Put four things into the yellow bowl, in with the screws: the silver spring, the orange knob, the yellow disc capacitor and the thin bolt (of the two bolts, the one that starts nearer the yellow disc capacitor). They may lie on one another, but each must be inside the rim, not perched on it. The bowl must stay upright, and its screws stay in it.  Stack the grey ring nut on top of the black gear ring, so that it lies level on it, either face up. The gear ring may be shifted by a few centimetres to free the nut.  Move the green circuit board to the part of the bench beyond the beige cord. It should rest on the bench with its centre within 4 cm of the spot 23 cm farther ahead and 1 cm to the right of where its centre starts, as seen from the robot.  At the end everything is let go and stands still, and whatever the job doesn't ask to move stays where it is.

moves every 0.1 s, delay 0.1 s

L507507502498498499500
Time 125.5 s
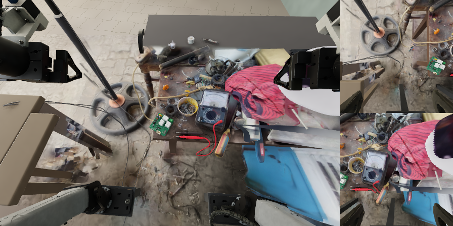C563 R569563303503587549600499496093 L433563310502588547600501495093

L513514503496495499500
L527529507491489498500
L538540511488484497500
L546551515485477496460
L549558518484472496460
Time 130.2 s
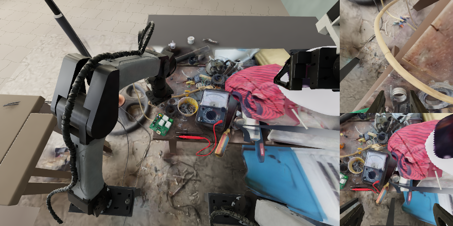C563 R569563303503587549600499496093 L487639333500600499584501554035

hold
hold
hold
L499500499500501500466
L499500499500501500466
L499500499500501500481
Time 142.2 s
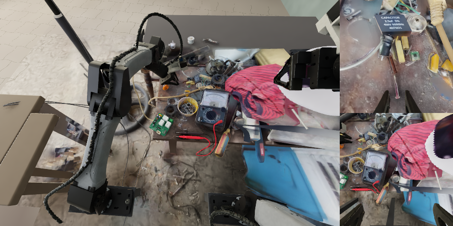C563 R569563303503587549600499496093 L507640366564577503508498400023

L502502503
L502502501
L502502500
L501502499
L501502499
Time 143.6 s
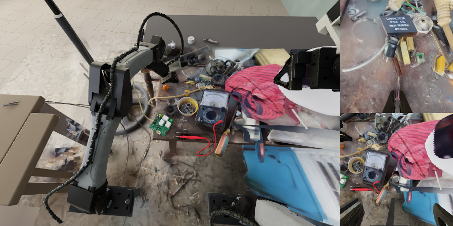C563 R569563303503587549600499496093 L507640368563577506510500400007

L499502498
L500501498
L500501498
L499494497
L498486495
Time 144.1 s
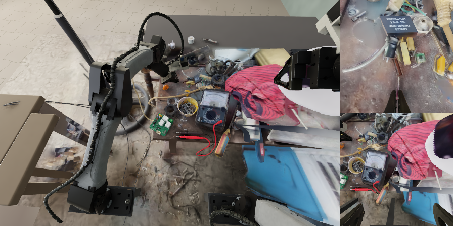C563 R569563303503587549600499496093 L507640368563577506509499400005

L497474493
L495463490
L494458491
L495453493
L497451499505500498496
L498452502507499498496
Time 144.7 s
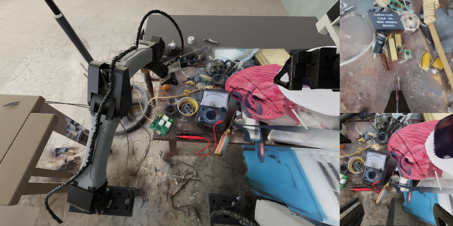C563 R569563303503587549600499496093 L506638363561579499509492401005

L499457505507499498496
L499461506507499497496
L499464506507499497496
L500465507508499497496
L500464508508500497496
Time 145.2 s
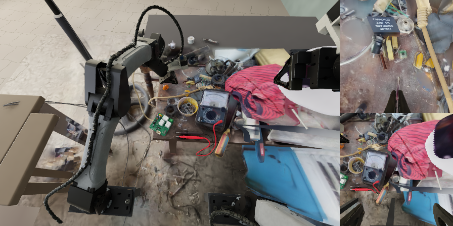C563 R569563303503587549600499496093 L505636362561579499509491401005

L500464508508499497496
L501465509508500497496
L501471508507500497496
L500483506504500498496
L500494504
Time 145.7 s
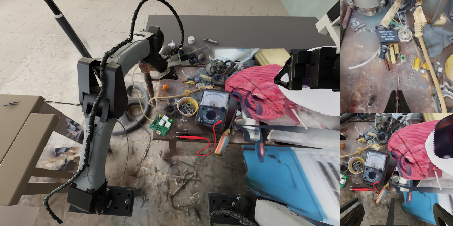C563 R569563303503587549600499496093 L506628363562578503509497400005

L501500502
L501503500
L501505499
L500506498
L500506498
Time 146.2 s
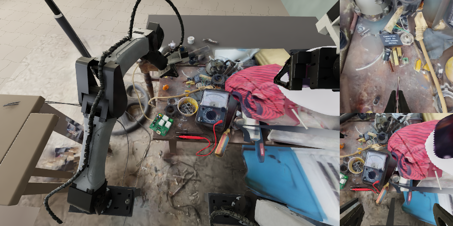C563 R569563303503587549600499496093 L506625364563578505508499400005

L500506498
L501505498
L501505498
L500505499
L500505499
L500505500
L500505500
L500503500
hold
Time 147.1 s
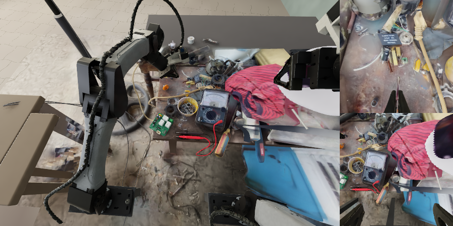C563 R569563303503587549600499496093 L506627364563578504508498400005

hold
hold
L503496491
L506493481
L512487462501495500496
L521470450504490499496
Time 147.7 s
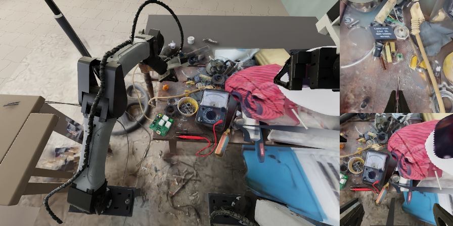C563 R569563303503587549600499496093 L505632359562579499509492401005

L529460445509476499496
L534458451513462499496
L529473461513453499496
L525485474512447498496
L516499494511456497496
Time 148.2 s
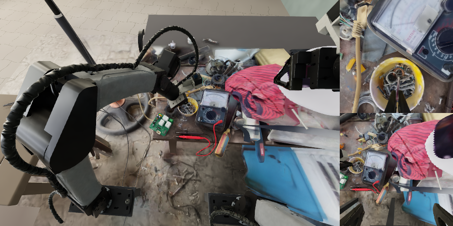C563 R569563303503587549600499496093 L516627326556582513533493406005

L507508506510466496496
L501508516510477495496
L498506519509484495496
L500504517508490496496
L499504514507492498496
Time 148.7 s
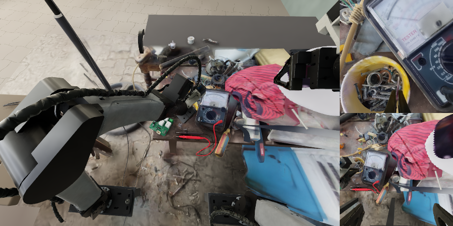C563 R569563303503587549600499496093 L520633322550581533558497419005

L498503510505494499496
L497500508505495499496
L497499507504495499496
L496499506504496500496
L496500506504496500496
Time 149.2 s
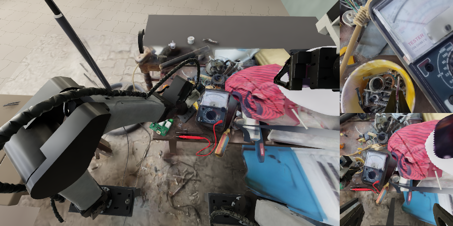C563 R569563303503587549600499496093 L520634323550579535560497420005

L496500506504496500496
L497499505503496500496
L498498504502497500496
L499498503
L500498501
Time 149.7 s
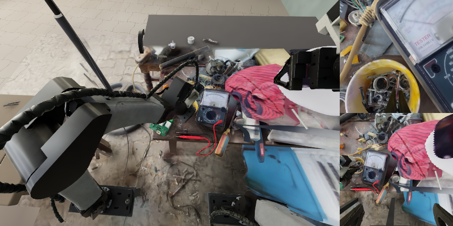C563 R569563303503587549600499496093 L519634325549578539563499422005

hold
hold
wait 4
L500499499500501500514
L500498500500501500509
L500498500500501500506
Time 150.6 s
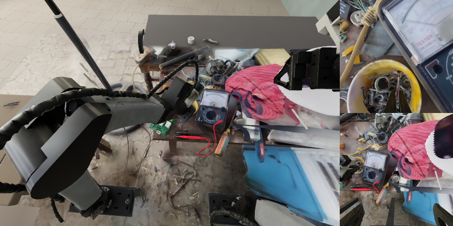C563 R569563303503587549600499496093 L519634325548578540564500423011

L500498500
L500488500
L500477500
L496464506500500501500
L494452513500500501500
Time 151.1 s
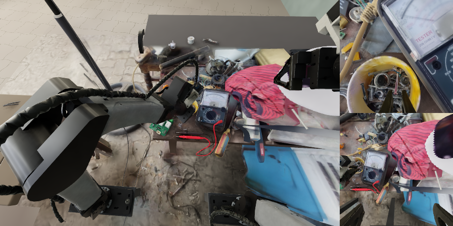C563 R569563303503587549600499496093 L518633324547579538563499423014

L481464527495501508500
L466483537489502515500
L450507546482503522533
L440531545475504528533
L439542534472506529519
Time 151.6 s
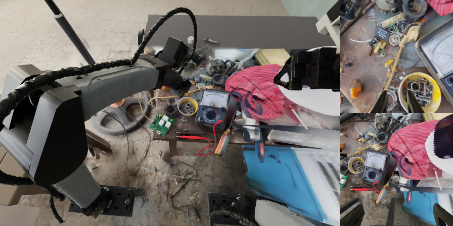C563 R569563303503587549600499496093 L511617343539584538565504424037

L442539525472507528500
L453529510476507523500
L462521501480506518500
L471518490483505514500
L478515488486504511500
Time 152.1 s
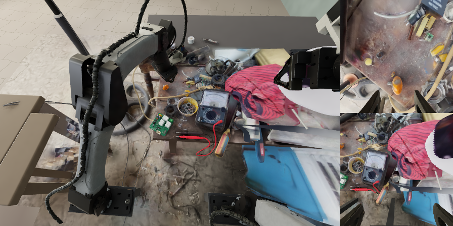C563 R569563303503587549600499496093 L495625360517597518562503422046

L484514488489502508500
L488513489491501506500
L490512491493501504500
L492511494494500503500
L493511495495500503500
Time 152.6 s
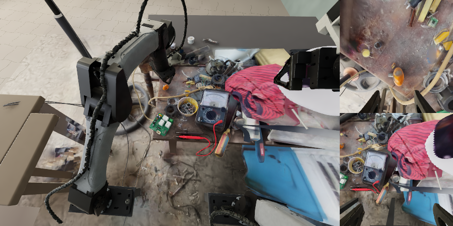C563 R569563303503587549600499496093 L492626358512599510560501420046

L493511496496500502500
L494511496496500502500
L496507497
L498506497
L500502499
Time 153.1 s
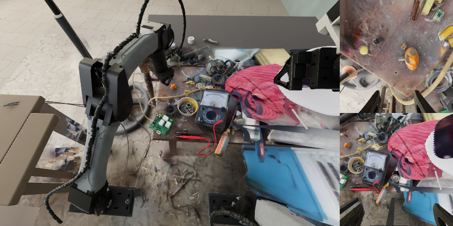C563 R569563303503587549600499496093 L491629357510599507560500420046

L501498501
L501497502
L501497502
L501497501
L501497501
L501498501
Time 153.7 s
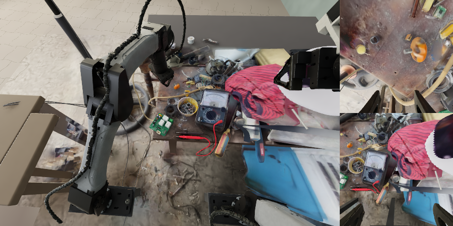C563 R569563303503587549600499496093 L490629357510599506560499420046

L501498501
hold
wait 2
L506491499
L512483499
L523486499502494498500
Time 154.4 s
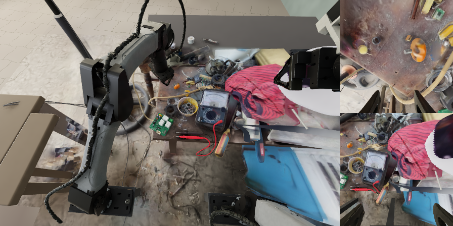C563 R569563303503587549600499496093 L491627358510599508560500420046

L530497495501487498500
L531514489499484498500
L529518492500483497500
L520518497501485497500
L514506504504487497500
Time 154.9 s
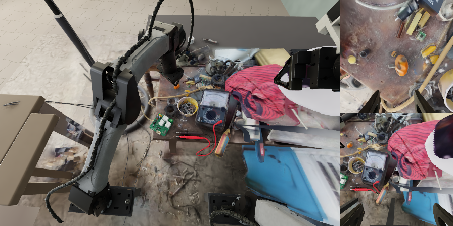C563 R569563303503587549600499496093 L501629355511599508568499427046

L510495508505491496500
L506491507505494497500
L502492504503496498500
L502492502503497499500
L501492501502498499500
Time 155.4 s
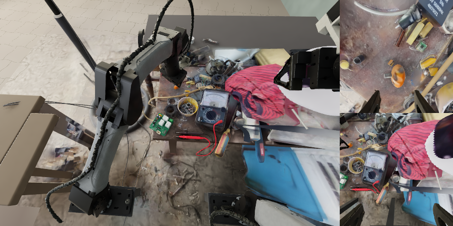C563 R569563303503587549600499496093 L503631357512599511574499433047

L501492501502498499500
L500491501
L501491501
L501492501
L501494501
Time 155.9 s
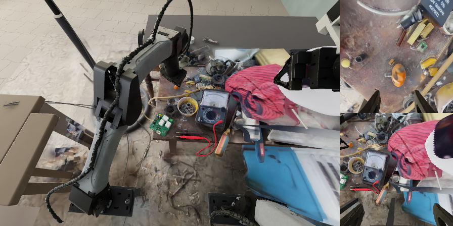C563 R569563303503587549600499496093 L503630357512598512575499434047

hold
hold
L499503499
L500502500
L500502500
L500502499
L500502500
L500502500
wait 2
L501510501500499500500
L501517503500497500500
L502526505500497500500
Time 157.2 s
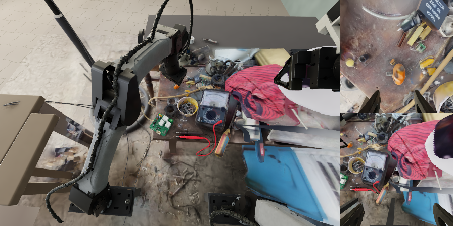C563 R569563303503587549600499496093 L503629357513598514576499435047

L503531505500497500500
L503531505
L503532503
L502529502
L502527501
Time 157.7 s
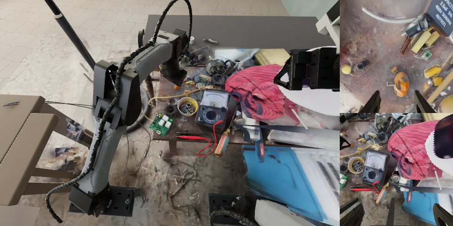C563 R569563303503587549600499496093 L504633359514598516577500436047

L501523499497499502500
L500521498497499502500
L500518498497499502500
L501515498
L501513499
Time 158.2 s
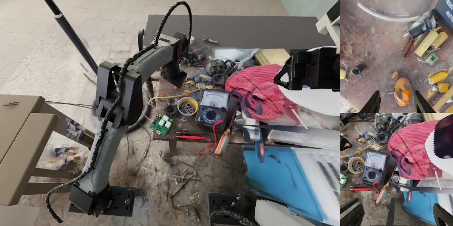C563 R569563303503587549600499496093 L504636359513598516578500437047

L501513498
L501512498
L501508498
L501503499
hold
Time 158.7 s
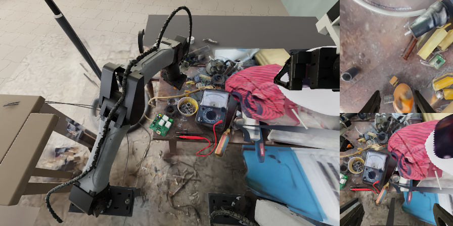C563 R569563303503587549600499496093 L504640359511598514578500437047

L500498500
L500498501
L500498501
L500498500
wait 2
L500499500501500499460
L500498500501500499460
L500499500501500500468
